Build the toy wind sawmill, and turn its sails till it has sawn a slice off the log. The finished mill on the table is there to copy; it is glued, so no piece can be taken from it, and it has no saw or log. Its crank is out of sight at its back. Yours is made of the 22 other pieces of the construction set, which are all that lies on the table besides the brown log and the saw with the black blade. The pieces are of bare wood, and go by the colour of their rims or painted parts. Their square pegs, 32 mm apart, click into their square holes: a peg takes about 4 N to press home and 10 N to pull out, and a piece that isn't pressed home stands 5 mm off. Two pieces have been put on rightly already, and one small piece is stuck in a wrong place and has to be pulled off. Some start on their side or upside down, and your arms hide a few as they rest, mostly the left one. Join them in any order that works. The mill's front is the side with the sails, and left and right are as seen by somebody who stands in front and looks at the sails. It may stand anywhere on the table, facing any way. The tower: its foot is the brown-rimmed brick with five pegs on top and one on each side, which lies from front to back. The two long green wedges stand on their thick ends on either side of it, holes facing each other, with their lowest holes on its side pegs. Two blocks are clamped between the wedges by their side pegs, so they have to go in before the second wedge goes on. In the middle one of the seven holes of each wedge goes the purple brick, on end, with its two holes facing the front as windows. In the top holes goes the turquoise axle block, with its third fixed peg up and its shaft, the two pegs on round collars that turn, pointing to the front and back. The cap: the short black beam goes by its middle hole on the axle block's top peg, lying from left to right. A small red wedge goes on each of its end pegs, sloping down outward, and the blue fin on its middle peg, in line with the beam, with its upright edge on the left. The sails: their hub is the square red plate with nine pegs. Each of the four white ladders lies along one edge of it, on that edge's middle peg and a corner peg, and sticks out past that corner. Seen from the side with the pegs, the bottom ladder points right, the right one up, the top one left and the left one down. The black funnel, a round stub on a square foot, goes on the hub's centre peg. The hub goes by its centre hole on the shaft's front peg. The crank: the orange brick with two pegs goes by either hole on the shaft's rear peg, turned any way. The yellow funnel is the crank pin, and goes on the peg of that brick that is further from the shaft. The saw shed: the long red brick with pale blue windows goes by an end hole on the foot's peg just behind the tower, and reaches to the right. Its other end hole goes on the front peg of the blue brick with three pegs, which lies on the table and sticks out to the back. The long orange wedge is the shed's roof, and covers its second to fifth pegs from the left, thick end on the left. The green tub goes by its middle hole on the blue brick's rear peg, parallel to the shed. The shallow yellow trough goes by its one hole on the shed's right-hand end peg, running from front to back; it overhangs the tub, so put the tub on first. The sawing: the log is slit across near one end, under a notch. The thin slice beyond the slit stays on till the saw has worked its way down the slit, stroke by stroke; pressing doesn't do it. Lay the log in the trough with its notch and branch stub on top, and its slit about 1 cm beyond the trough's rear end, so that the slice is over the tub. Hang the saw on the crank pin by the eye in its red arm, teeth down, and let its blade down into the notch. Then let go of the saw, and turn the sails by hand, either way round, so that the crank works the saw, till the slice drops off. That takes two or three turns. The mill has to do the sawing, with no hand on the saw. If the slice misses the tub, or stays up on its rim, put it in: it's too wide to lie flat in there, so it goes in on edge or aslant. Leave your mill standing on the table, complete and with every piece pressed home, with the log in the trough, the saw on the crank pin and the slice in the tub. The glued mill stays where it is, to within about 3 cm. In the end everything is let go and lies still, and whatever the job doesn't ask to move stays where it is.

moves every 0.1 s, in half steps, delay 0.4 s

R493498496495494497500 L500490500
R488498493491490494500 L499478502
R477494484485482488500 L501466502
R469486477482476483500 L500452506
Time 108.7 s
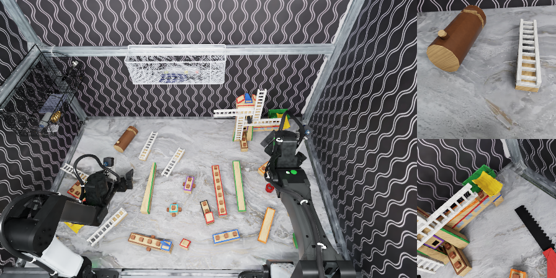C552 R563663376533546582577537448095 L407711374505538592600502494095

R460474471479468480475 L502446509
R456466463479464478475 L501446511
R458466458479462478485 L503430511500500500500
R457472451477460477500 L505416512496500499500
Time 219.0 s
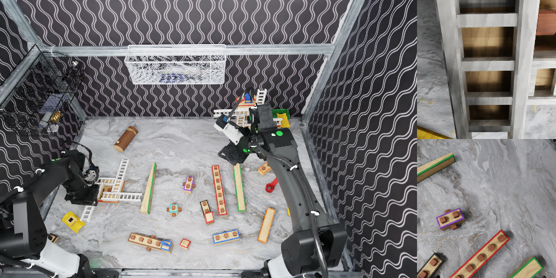C552 R511659364444571543558496582070 L387713339499600498600500494031

L501476504506498502490
L500476506506498502490
L500478506506498502490
L500484506
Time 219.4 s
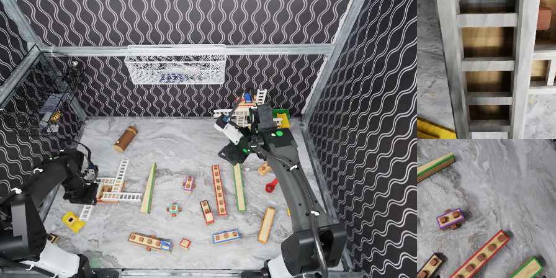C552 R511659364444571543558496582070 L387711339499600498600500494031

L501494502
hold
hold
hold
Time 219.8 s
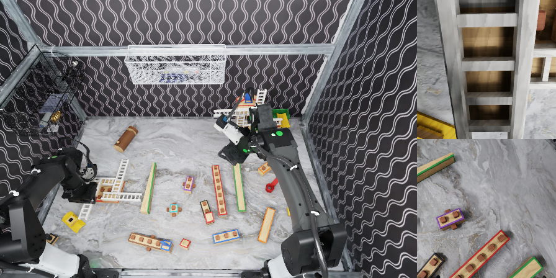C552 R511659364444571543558496582070 L387708340499600500600501494031

hold
L498508501
L496514501
L496514501
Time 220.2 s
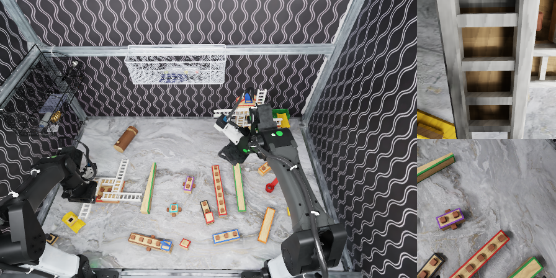C552 R511659364444571543558496582070 L387708340499600501600501495031

L494518498
L495522495
L495526495
L496530491
L496530491
L496528491
L496524493
L496522493
L496522493
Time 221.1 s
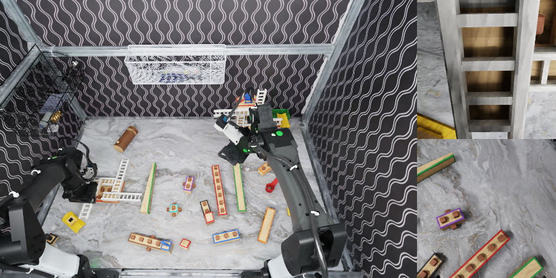C552 R511659364444571543558496582070 L387709340499600501600501495031

L496522491494502500490
L497522489494502500490
L496518491494502498490
L497512495
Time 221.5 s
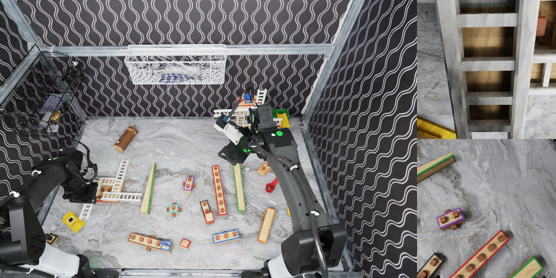C552 R511659364444571543558496582070 L387710340499600502600501495031

L498504499
hold
hold
hold
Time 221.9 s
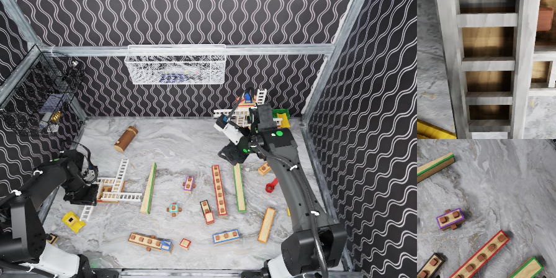C552 R511659364444571543558496582070 L387712339499600500600501494031

L504502499
L506504500
L506504500
L508504502
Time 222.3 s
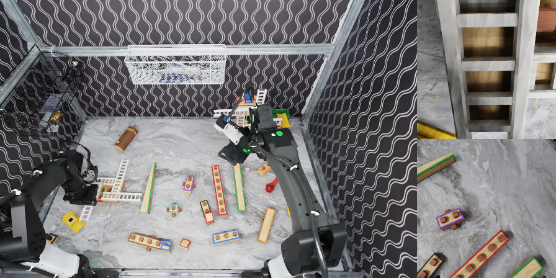C552 R511659364444571543558496582070 L386712339499600500600501494031

L506504502
L505504503
L506506502
L506506502
L504506501
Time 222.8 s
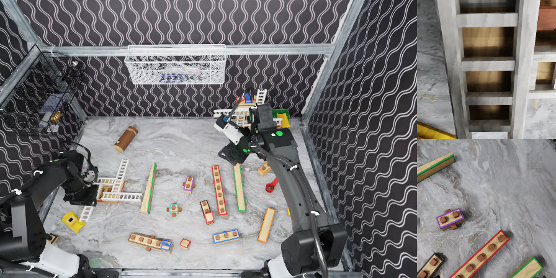C552 R511659364444571543558496582070 L386713339499600499600501494031

L503504503
L503504503
L504504501
L504506501
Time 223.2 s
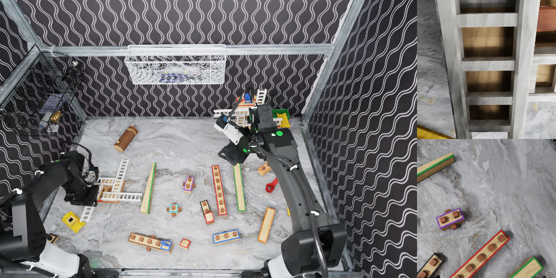C552 R511659364444571543558496582070 L387714339499600499600501493031

L504506501
L503504503
L505504503
L505504503
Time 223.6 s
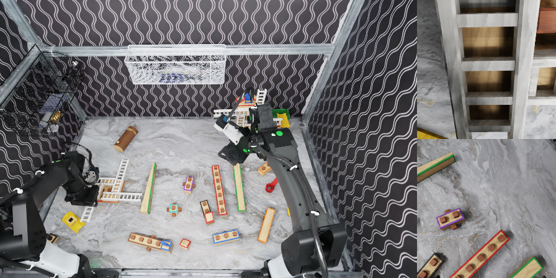C552 R511659364444571543558496582070 L387714339499600499600501493031

L506504502
L506506502
L506506502
L505506503
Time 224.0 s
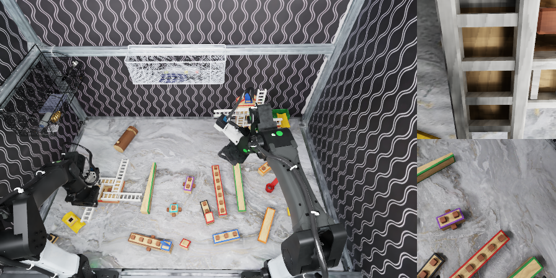C552 R511659364444571543558496582070 L387715339499600499600501493031

L505504503
L505504503
L506504502
L506506502
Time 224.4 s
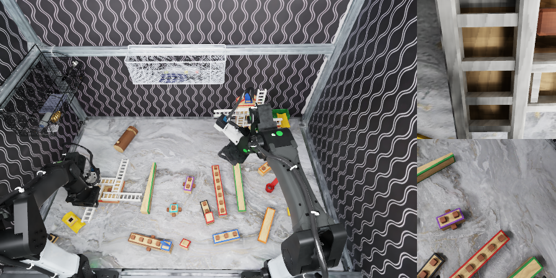C552 R511659364444571543558496582070 L387716339499600499600501493031

L506506502
L506506502
L504506501
L503504503
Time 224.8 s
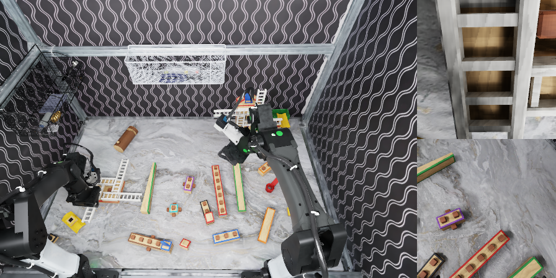C552 R511659364444571543558496582070 L387716339499600500600501493031

L503504503
L503506503
L503508503
L504508501
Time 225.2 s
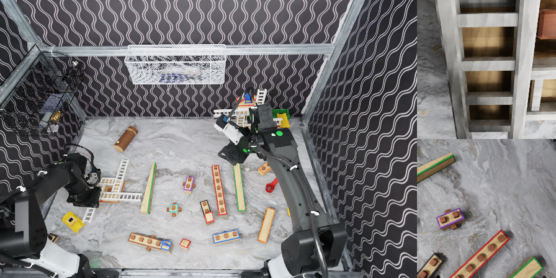C552 R511659364444571543558496582070 L387717339499600499600501493031

L504508501
L504508499
L504506501
L504504499
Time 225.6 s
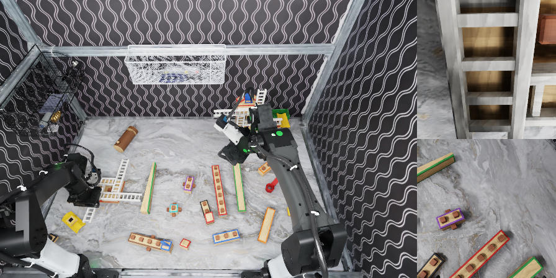C552 R511659364444571543558496582070 L387718339499600500600501493031

L504504499
L504504499
L504504499
L504504499
